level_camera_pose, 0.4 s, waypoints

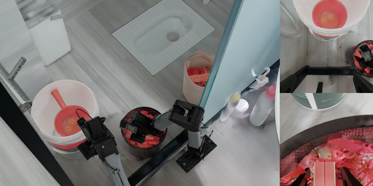R -35 1712 656, -48 87 13, 26 0 97, 52. L -191 1367 493, -33 87 36, 75 0 67, 92. Camera 1874, 0 89 47, 100 0 0
R491928414452587513526500597052 L452842373467587536575500567092

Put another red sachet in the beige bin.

R492929414453588512525500597049
